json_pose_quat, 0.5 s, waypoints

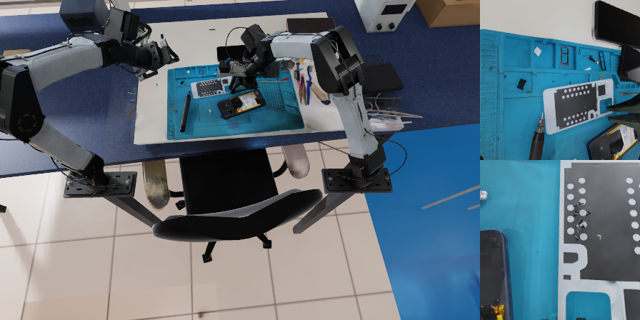R 355 -12 13, -14 63 -76, 98 22 1, 18. L 349 200 145, 46 -46 -76, 7 -84 54, 92. Camera -281 -17 815, 40 -2 -91, -2 -100 1
{"right": {"position": [0.355, -0.012, 0.013], "rotation": [0.269, -0.585, -0.734, -0.218], "gripper": 0.018}, "left": {"position": [0.349, 0.200, 0.145], "rotation": [0.268, 0.933, 0.101, 0.219], "gripper": 0.092}}

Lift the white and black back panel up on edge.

{"right": {"position": [0.354, -0.011, 0.007], "rotation": [0.267, -0.588, -0.733, -0.211], "gripper": 0.000}, "left": {"position": [0.348, 0.200, 0.145]}}
